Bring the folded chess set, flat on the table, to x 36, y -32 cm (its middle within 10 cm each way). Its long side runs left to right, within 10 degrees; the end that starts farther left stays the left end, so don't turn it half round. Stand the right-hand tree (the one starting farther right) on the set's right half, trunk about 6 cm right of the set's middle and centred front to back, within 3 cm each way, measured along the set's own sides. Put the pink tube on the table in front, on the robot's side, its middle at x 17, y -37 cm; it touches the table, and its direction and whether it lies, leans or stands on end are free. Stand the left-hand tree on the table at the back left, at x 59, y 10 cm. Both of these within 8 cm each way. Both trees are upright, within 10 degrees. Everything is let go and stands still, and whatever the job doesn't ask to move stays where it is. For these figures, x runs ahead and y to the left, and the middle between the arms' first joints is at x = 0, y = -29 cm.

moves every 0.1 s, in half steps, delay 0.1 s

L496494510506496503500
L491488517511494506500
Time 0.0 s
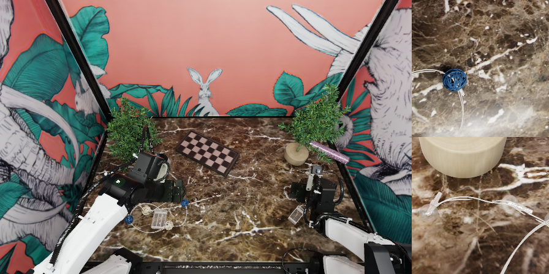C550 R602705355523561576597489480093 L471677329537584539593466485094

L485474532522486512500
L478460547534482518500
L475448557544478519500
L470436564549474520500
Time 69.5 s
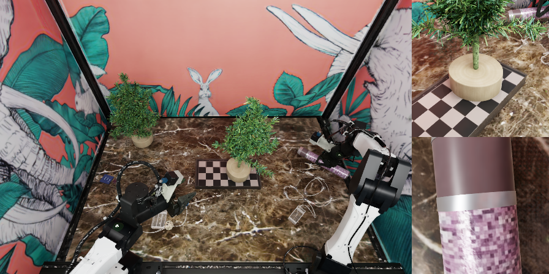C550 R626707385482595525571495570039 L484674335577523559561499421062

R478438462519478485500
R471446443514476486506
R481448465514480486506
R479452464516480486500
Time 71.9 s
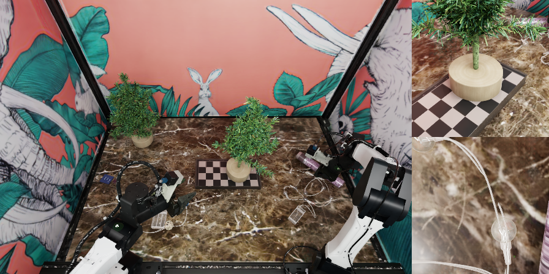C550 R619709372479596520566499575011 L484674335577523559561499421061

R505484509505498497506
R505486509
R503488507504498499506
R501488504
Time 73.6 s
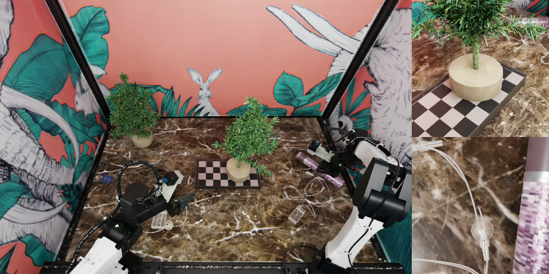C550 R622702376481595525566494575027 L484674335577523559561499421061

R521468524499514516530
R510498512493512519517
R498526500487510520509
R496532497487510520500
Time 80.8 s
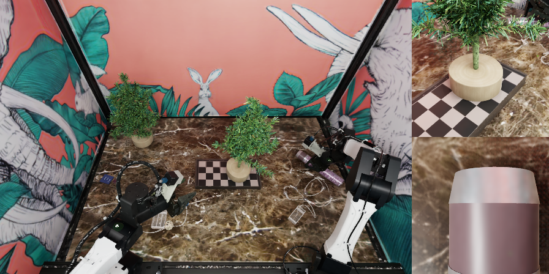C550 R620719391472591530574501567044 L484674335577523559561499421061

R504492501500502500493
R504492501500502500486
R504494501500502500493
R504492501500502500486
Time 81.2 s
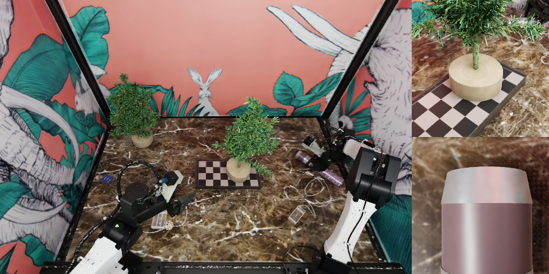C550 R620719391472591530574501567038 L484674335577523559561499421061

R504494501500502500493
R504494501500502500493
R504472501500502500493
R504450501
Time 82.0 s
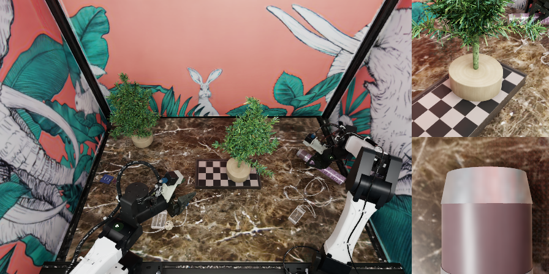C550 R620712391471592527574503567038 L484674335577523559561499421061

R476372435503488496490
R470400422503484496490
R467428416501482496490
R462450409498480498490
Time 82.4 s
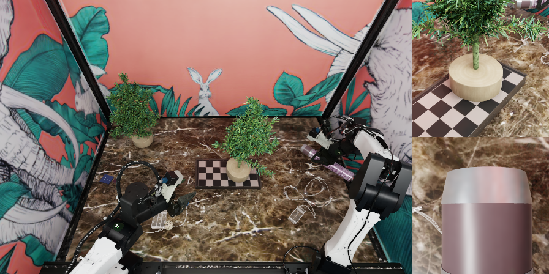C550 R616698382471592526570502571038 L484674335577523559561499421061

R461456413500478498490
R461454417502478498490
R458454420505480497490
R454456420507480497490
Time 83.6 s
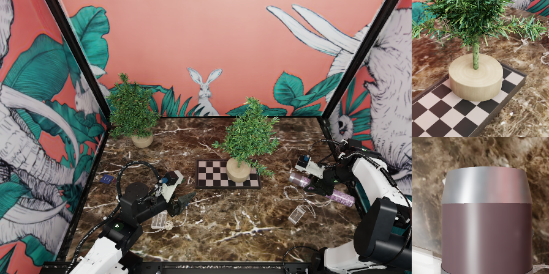C550 R593691347466593516548502588038 L484674335577523559561499421061

R429484436504482503490
R429486440503482505490
R425486448501486504490
R424488457501486504490
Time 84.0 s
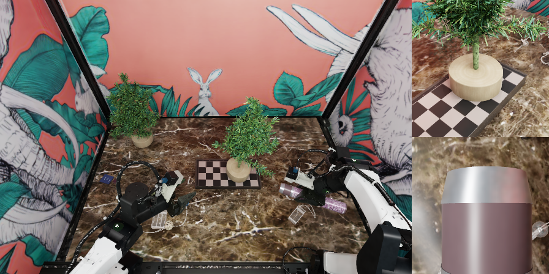C550 R582691338464593513537501593038 L484674335577523559561499421061

R422490465501488504490
R423494476503490505490
R421494485504492503490
R422494492506494503490
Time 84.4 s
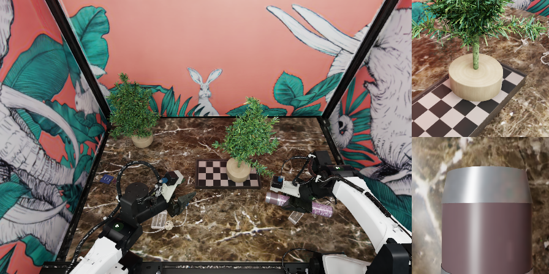C550 R567692332462592506524503597038 L484674335577523559561499421061

R421496498506494503490
R423500502506496503490
R424502504506496503490
R423508502506496503490
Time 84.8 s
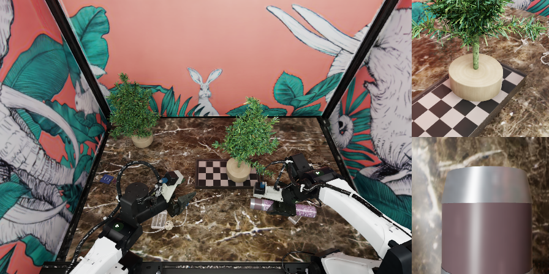C550 R554693329462592502515504599038 L484674335577523559561499421061

R421510502505496505490
R423510500507496505490
R423514498507498505490
R422518496507496505490
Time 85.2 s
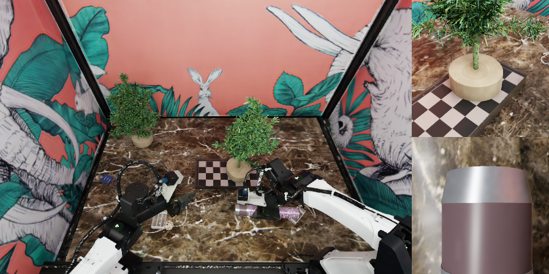C550 R541698326462593499507504600038 L484674335577523559561499421061

R424520496507496507490
R432532497509498508490
R441538499509500508490
R453532505509502508490
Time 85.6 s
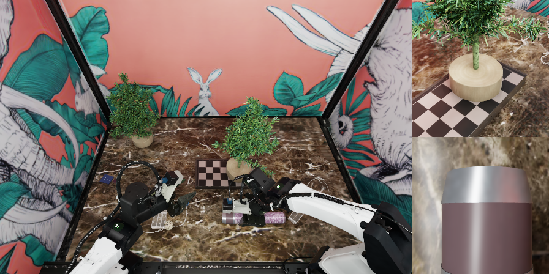C550 R531705322463593496501505600038 L484674335577523559561499421061

R465528515509504509490
R476524523511506510490
R482522521509504509490
R485510518509504509490
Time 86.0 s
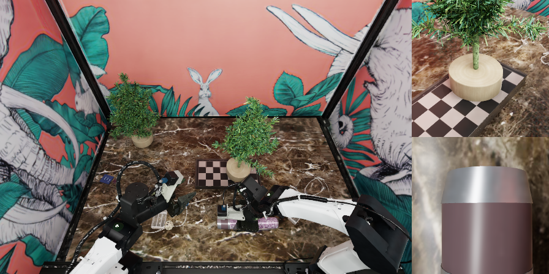C550 R529713321463593496501504600038 L484674335577523559561499421061

R485504518509502509490
R485502518509502509490
R485504516507502507490
R488506514505502507490
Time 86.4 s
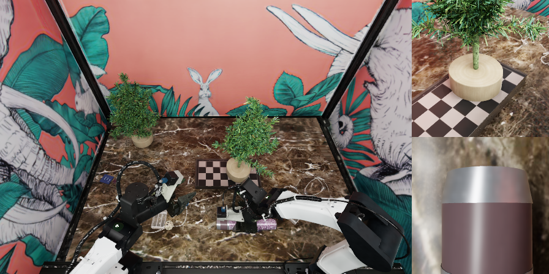C550 R528716322462593498501503600038 L484674335577523559561499421061

R490500513505502507490
R490500513505502507490
R490500513505502507490
R490502513505502507490
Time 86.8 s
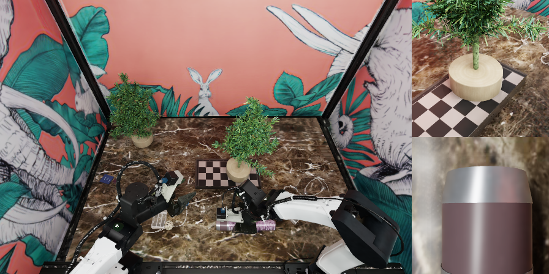C550 R528718322462593498501503600038 L484674335577523559561499421061

R490498513505502507490
R490492513505502507490
R492490511503502505526
R494490509503502505526
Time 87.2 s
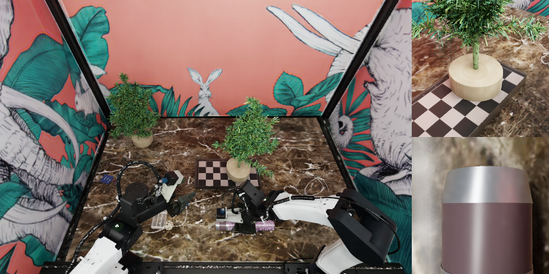C550 R527719322461592499501502600045 L484674335577523559561499421061

R494490509503502505517
R494490509
R494490509
R495490507
R495490507
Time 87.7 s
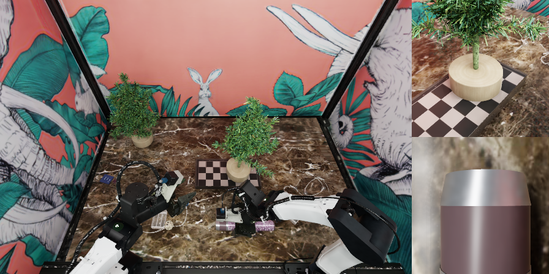C550 R527719323461592499501502600062 L484674335577523559561499421061

R497492508
R497492508
R497492506
R497492506
R497492506
R497492508
R497492506
R497492506
R497492506
R497492506
R497492506
R497492506
R497492506
R497492506
R497492504
R497492504
R497492504
R497494504
R498494502
R498494502
R498494502
R498494502
R498494502
R498494502
R498496502
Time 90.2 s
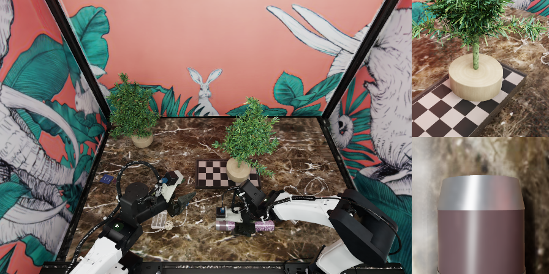C550 R527718323460592500502501600062 L484674335577523559561499421061

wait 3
R498482500
R500466500
R498436500
R498412502
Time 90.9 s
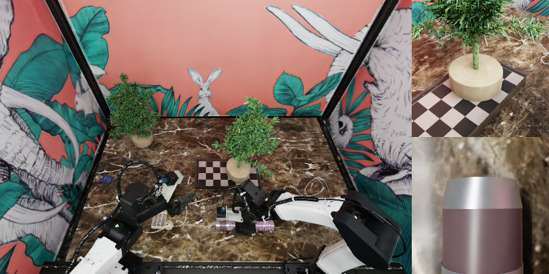C550 R527714323459591501502500600062 L484674335577523559561499421061

R500406498
R509412493495500493500
R516434486491500491500
R519450485492500489500
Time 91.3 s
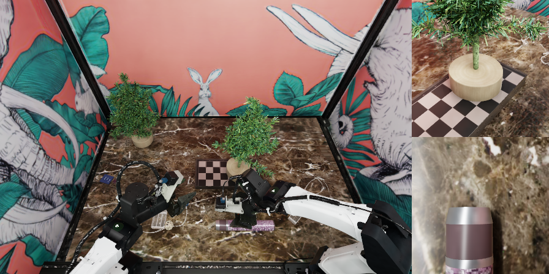C550 R525697325456590503502498600062 L484674335577523559561499421061

R517468484491500491500
R514476488493500491500
R511486494495502493500
R507492495
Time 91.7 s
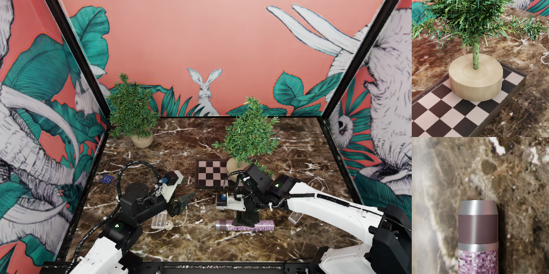C550 R526694324458591501502500600062 L484674335577523559561499421061

R506494499
R504494501
R502494502
R502492502
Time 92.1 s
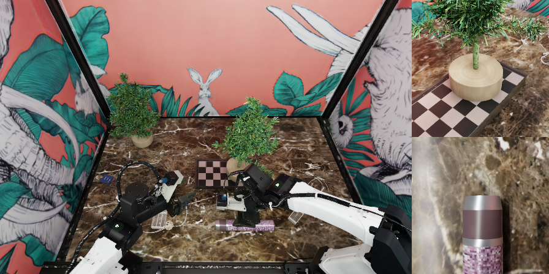C550 R526694323459591500502501600062 L484674335577523559561499421061

R502492502
R502492502
R500492502
R500492502
R500494502
R502494502
R502496502
R502496502
R500496502
R499496504
R499496504
R499496504
R500496502
R499496504
R500496502
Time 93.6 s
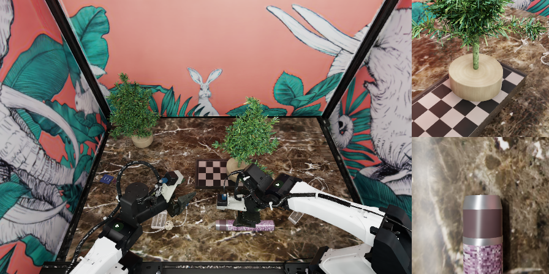C550 R526694323459591500502501600062 L484674335577523559561499421061

hold
hold
hold
hold
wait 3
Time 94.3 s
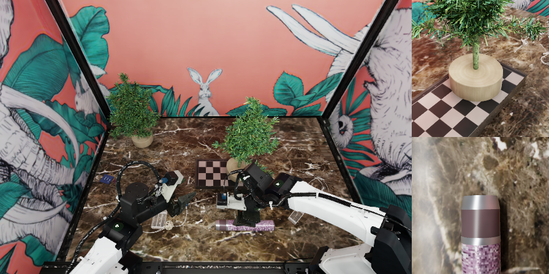C550 R526693324460591500503501600062 L484674335577523559561499421061

hold
hold
hold
hold
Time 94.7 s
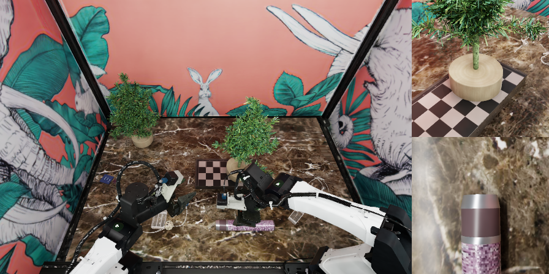C550 R527693324460592500503501600062 L484674335577523559561499421061

hold
hold
hold
hold
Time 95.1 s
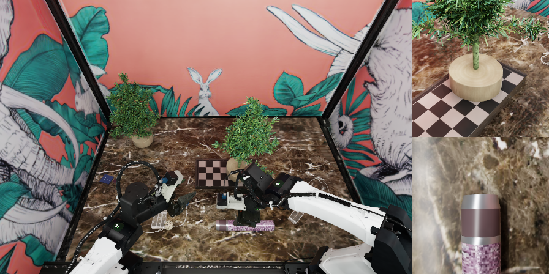C550 R527693324460592500503501600062 L484674335577523559561499421061

done
